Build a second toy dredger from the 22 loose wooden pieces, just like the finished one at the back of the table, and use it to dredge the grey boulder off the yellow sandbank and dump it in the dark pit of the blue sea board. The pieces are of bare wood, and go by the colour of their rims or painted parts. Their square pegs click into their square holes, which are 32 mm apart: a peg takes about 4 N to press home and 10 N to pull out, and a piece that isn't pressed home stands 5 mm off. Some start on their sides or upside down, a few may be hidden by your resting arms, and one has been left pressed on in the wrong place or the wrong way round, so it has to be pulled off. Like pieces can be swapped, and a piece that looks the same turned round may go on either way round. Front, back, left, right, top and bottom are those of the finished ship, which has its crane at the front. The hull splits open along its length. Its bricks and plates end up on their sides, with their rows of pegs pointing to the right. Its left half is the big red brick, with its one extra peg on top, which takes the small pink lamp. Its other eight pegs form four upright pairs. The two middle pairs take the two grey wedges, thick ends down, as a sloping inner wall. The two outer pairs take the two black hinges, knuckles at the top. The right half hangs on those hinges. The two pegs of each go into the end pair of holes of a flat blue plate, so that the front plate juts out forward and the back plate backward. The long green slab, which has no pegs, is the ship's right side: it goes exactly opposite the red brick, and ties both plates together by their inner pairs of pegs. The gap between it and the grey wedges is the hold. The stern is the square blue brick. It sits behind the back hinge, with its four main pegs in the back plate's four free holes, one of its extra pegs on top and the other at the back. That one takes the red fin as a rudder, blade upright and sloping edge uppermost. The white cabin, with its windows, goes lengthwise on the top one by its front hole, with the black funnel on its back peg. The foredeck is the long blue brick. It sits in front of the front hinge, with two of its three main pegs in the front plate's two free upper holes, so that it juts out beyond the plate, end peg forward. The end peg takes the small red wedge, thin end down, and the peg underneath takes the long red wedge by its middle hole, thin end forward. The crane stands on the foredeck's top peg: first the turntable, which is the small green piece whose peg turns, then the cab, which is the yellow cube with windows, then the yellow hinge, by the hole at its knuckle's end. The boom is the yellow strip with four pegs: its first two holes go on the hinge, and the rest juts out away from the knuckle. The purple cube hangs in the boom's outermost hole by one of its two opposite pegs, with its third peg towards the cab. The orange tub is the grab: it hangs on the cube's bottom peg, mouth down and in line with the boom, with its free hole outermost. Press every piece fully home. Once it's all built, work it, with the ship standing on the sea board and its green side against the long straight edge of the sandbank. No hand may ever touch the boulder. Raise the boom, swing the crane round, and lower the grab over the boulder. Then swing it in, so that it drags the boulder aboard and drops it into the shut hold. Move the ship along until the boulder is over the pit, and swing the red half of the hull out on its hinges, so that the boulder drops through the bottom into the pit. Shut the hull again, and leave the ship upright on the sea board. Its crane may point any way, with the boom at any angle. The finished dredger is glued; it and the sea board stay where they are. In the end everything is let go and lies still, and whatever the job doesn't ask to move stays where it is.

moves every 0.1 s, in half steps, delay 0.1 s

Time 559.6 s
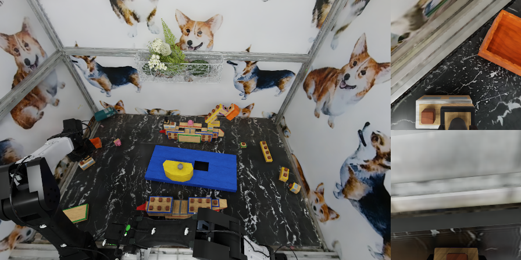C550 R463701288503597525400500510032 L372684367464587533567499575018

L502514499496500498490
L501526497493500497490
L501528497493500497490
L502524496493500497490
L502524496493500497490
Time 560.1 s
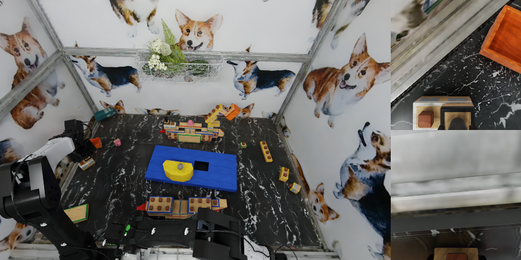C550 R463701288503597525400500510032 L372686367464588532567500575018

L501528494493500497490
L507532486492502496490
L512536478493502493490
L523562455479502487490
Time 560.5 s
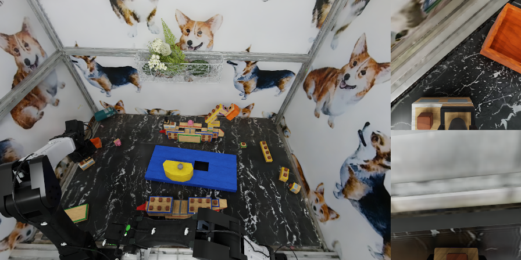C550 R463701288503597525400500510032 L372687367463588532567501575018

L533588434468504481490
L547616405450504473490
L559642376436504466490
L558640379436504466490
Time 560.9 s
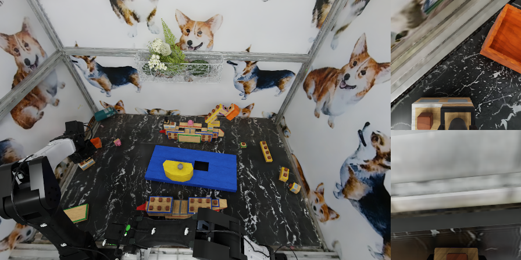C550 R463701288503597525400500510032 L372687366463587533567500575018

L556634383439504467490
L556632383439504467490
L557632384439504467490
L557632384439504467490
L556632383439504467490
L556630383439504467490
L557632384439504467490
R500466500 L525560444472502483490
R500434500 L492486506506498501490
R502390499501500504490 L494494502503498501523
R500354500502500511490 L496500498501500497523
R515322497502500518490 L506472491501500497519
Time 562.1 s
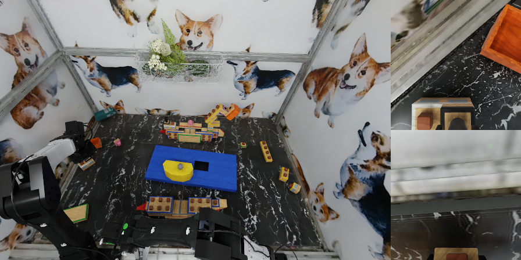C550 R463696288504597525400501510032 L372687366463587533566500575030

R525302495503500522490 L515444483
R539306519499516534490 L519418456500492493500
R547320545493532543490 L518390437502482489500
R550368596482560556490 L510394404505466482500
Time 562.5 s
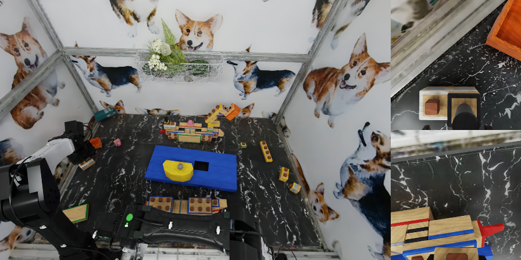C550 R465670290492596526401488512032 L373684363464588530565501576040

R542408631474580568490 L503420372502452474500
R538446646471588575490 L506460341497438463540
R525462645473586581490 L509490320493430457540
R519458639479580587490 L526512313489424452523
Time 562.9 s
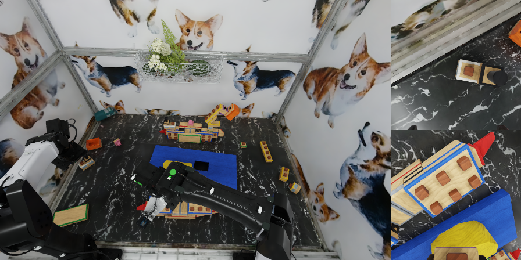C550 R478660313478595523421469553032 L373671347466591525545493589069

R517446640485576592490 L537518316491420451500
R531434639493570594490 L546534324491416451500
R541426636499566592490 L547548331490414449500
R557422628505562590490 L539568368489430452500
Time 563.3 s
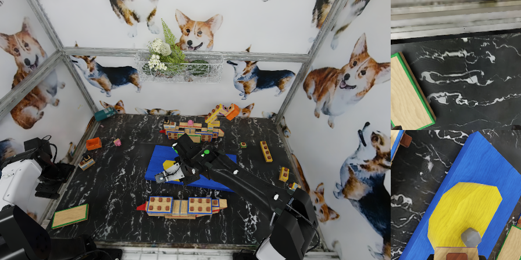C550 R490663336460587529466456583032 L374675320478597509504492600082

R567416624510558590490 L526580403491446458500
R582414611517552585490 L520566443495468467500
R593408602523548584490 L514552467500480476500
R605406584528544580490 L509524489504490485500
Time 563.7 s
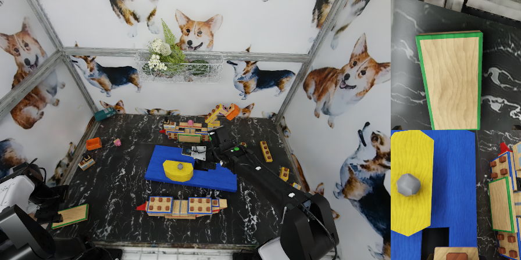C550 R509663354448572546514454588032 L376687304496600498474501597082

R613402571533540577490 L508508497506494491500
R622402553536536572490 L510498500504498492500
R628404539540534567490 L512498497503498493500
R632412517543530560490 L513498494500498493500
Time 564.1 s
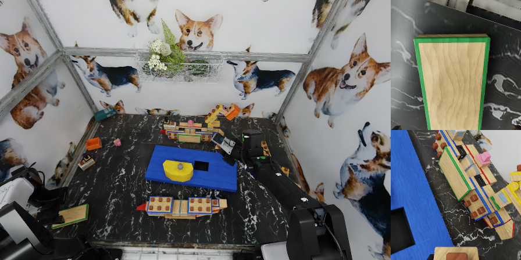C550 R533662364446553566553461575032 L376690304498600500472500596082

R634416501544526555490 L512498492500498493500
R629430480544522547490 L512498492500500493500
R627438467544520543490 L510498493
R605476463535516537490 L508498494
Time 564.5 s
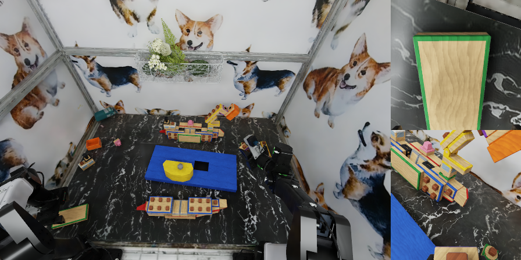C550 R560664363454533582579472555032 L376689304500600501470499596082

R590506468525512534490 L505498497
R549546491511502527490 L502498496
R520570508500494522490
R498562516502492513490
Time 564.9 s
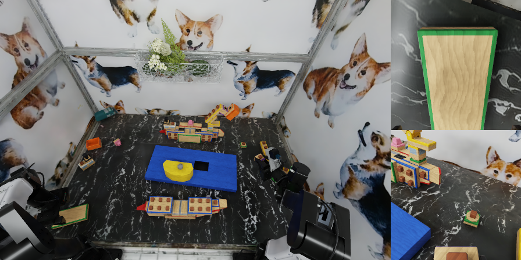C550 R576676358460526588589489544032 L377689304502600500471500596082

R495554513504492509490
R493534512508494504490
R495524511510494500490
R494508509513494498490
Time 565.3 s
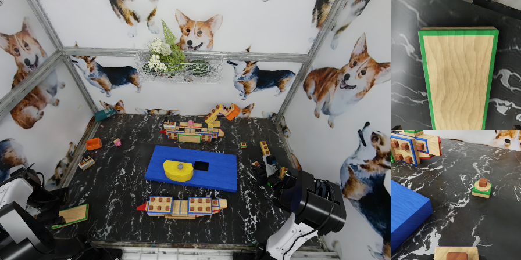C550 R577692358457531585589500545032 L377689304502600500471501596082

R495500511515494497490
R494494509517494496490
R494494509517494496490
R494498509513496498490
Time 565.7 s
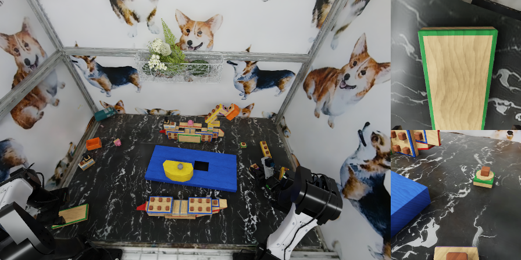C550 R577696358457530585589500545031 L377689304502600500471500596082

R494506506509496499490
R496506505
R495506503
R497506502
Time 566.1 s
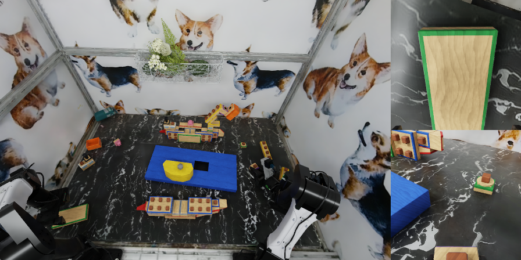C550 R576696359456525586588495547031 L377689304502600500471500596082

R497506502
R497506502
R497506502
R497506502
R497506502
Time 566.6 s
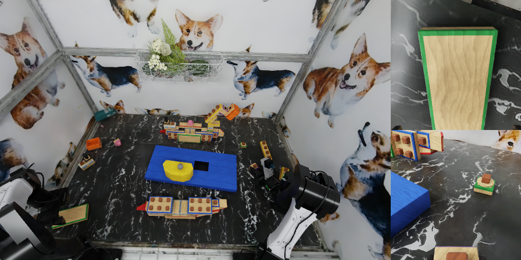C550 R576696359456525586588495547031 L377689304502600500471500596082

R497506502497500502523 L498518501
R497506502497500502523 L497536499
R497504502497500502521 L497536499
R499490506 L495538503
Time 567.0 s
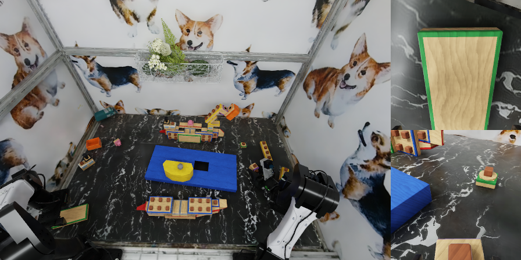C550 R576699358455528585588498547052 L378692303502600500471500596082

R503480508508500497500 L493536507
R503480508508500497500 L493536507
R503480508509500496500 L494532506
R503480508509500496500 L494526506
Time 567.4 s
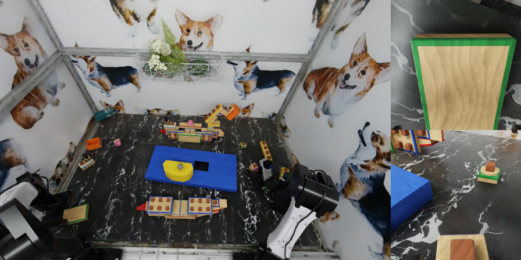C550 R576700358455528585588500547053 L377696303501600500471500596082

R502482506509500496500 L496524505
R503486505506500498500 L498524504
R501490502 L499526503
R501494502 L499526503
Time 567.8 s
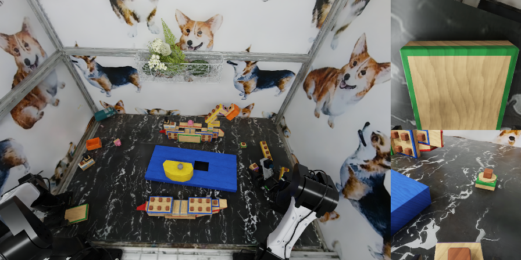C550 R576698359456526586588497547053 L377699303501600501471500596082

R500496500 L499520503
L499514503
L499510503
L501510502
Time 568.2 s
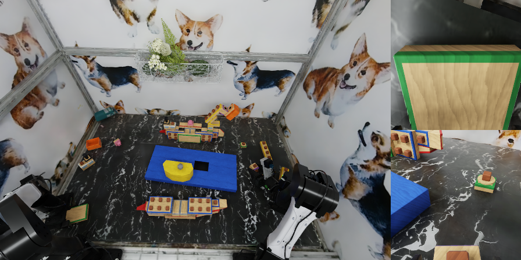C550 R576697359456525586589497546053 L377701303501600501471500596082

L503510501
L502510499
L503508498
L502504499
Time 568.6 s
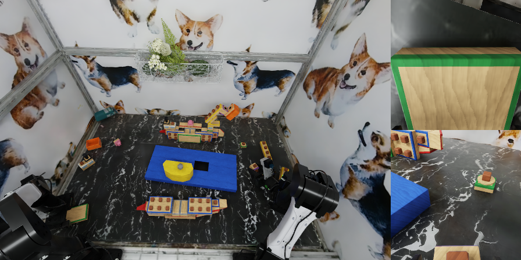C550 R576697359456525586589497546053 L377702303501600500471500596082

hold
hold
hold
L501500502500500500460
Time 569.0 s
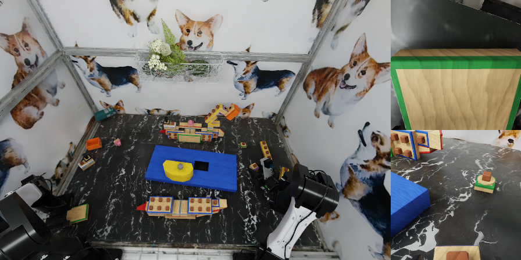C550 R576697359456525586589497546053 L377702303501600500471500596082

L501500502500500500460
L501500502500500500460
L500498500500498500460
L500498500500498500460
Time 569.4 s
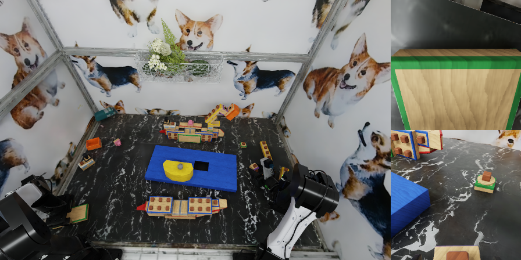C550 R576697359456525586589497546053 L377702304501600500471500596063

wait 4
R512482478 L501466502500502500490
R523466455 L503434505500504500490
R533442434501498497500 L517412539502538503490
R537432422 L531404571503570505490
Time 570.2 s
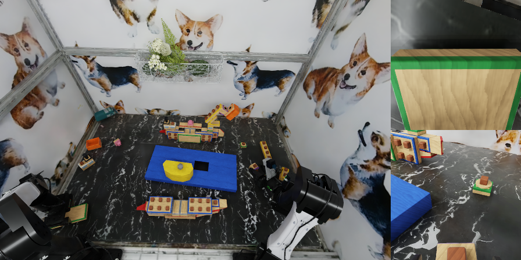C550 R578692356457524587589496546053 L377698304502600500472501596063

R522436454487502499500 L562416588502600503490
R507446488472506502500 L579426589498614501490
R495470513451514506500 L596436582497622502490
R498486523435526508500 L607442580495628503490
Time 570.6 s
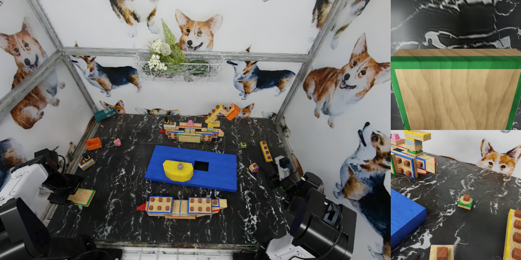C550 R584675351460525588590490543053 L387684319499600504521496598063

R494502499422534507500 L619444569498630504490
R490512475413538503500 L627444564499632506490
R486512437407540498500 L637446550501632504490
R483504407405540492500 L643446541502632506490
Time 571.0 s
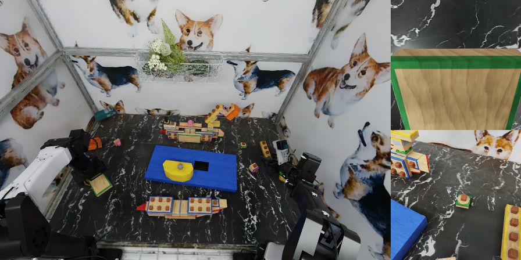C550 R581666355470547583594499535053 L408676331501600505579497562063

R481500368405538484500 L650450522502632506490
R482496338406534479500 L651452509502630506490
R489512334412528477500 L653458491503628505490
R497524338419524477500 L654460481503628505490
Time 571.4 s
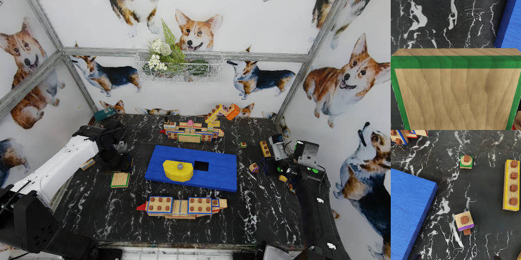C550 R576658341486575564598500521053 L433668334502600505600498497063

R504550381437518485500 L651466463503626505490
R509560424453512491500 L650468454505624504490
R511546459469508494500 L646480438503622505490
R508536476479504495500 L643486430503620505490
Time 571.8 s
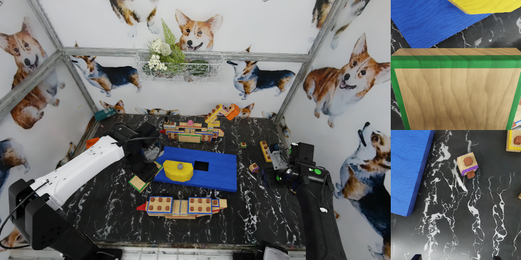C550 R575661326495590544599498515053 L458663327504600504577500436063

R506526484483502497500 L634512424500614507490
R505522487487502499500 L625534421498608508490
R504520488487502499500 L602556429498592508490
R505520489489502498500 L587566439497578507490
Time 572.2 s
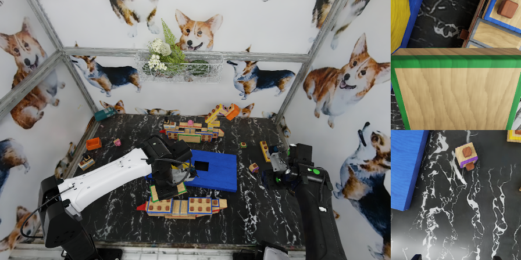C550 R575662325496591541599498514053 L478667313500600500528500404063

R503518491490502500500 L559558470500550500490
R503512493493500500500 L534556489502530499490
R501504497 L518536502502516496490
L514518507504508495490
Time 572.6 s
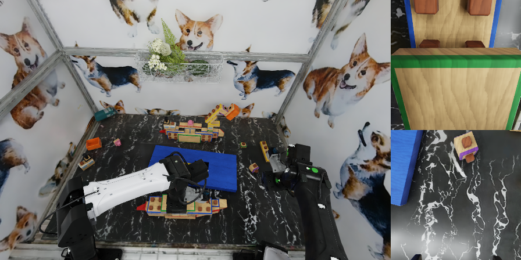C550 R576664324497593537599498513053 L486676306496600498502498400063

L514506507503506493490
L512504507501504494490
L508504504
L508504502
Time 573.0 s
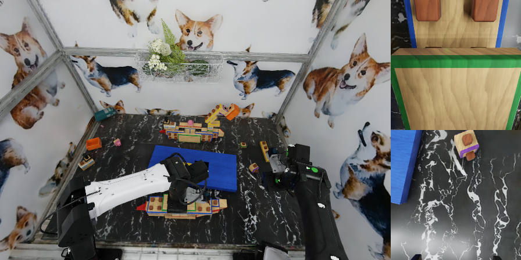C550 R576665323497593536599499513053 L487677307497600500500500400063

L506504501
L504502499
hold
hold
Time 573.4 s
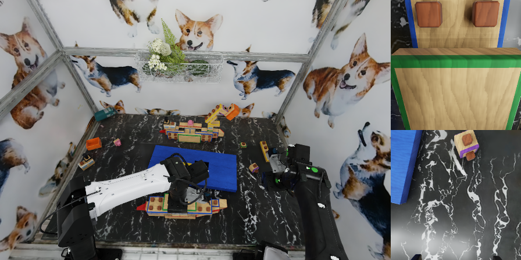C550 R576665323497593536599499513053 L487677307498600500499500400063

hold
L499504498
L497508499
L496512501
L496510501
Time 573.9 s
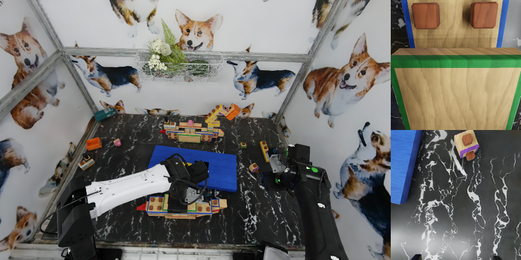C550 R576665323497593536599499513053 L487678307498600500498500400063

L499504503
hold
hold
hold
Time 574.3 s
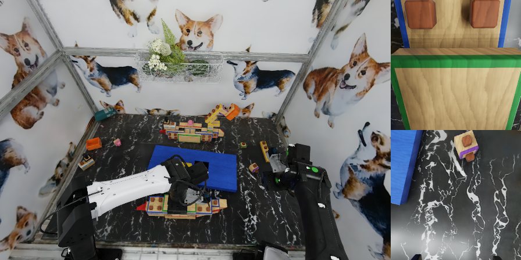C550 R576664324497593537599498513053 L487679307498600499498499400063

hold
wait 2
L498500501502498499490
hold
hold
